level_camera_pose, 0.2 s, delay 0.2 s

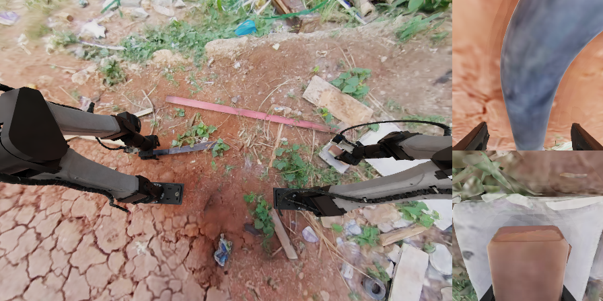R 587 644 126, -2 99 10, 70 -6 71, 44. L -354 638 142, 9 99 -11, -11 12 99, 72. Camera 683, 0 97 23, 100 0 0
R647661282498599510570494571044 L411660286509599489489512599072

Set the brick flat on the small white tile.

R646664281497599510570495571000 L412663284510599487488514598071
